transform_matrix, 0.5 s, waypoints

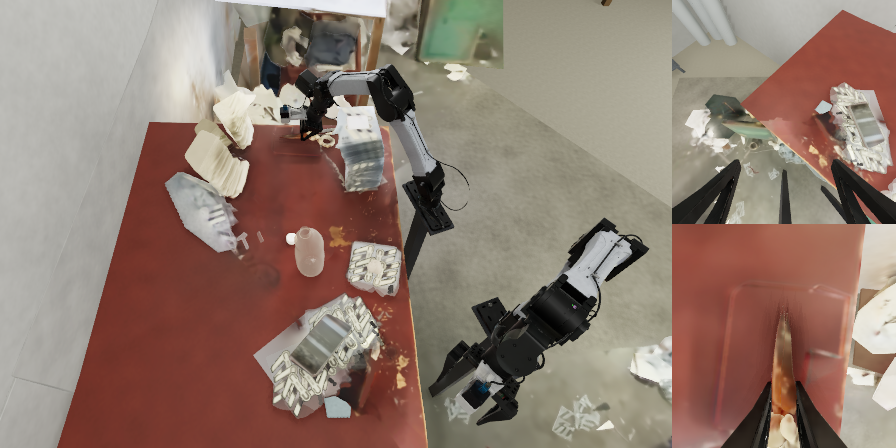R 299 -632 40, 43 -9 -90, -23 -97 -1, 25. L 279 333 278, 65 24 -72, 34 -94 -1, 94. Camera 535 353 1079, -18 -49 -85, -94 35 0
right matrix: 0.873 -0.231 0.430 0.299 -0.214 -0.973 -0.088 -0.632 0.439 -0.015 -0.899 0.040; gripper: 0.025
left matrix: 0.679 0.343 0.649 0.279 0.244 -0.939 0.241 0.333 0.692 -0.006 -0.722 0.278; gripper: 0.094

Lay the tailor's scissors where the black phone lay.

right matrix: 0.868 -0.217 0.447 0.303 -0.198 -0.976 -0.089 -0.633 0.456 -0.011 -0.890 0.050; gripper: 0.054
left matrix: 0.679 0.344 0.649 0.279 0.244 -0.939 0.242 0.333 0.693 -0.006 -0.721 0.278
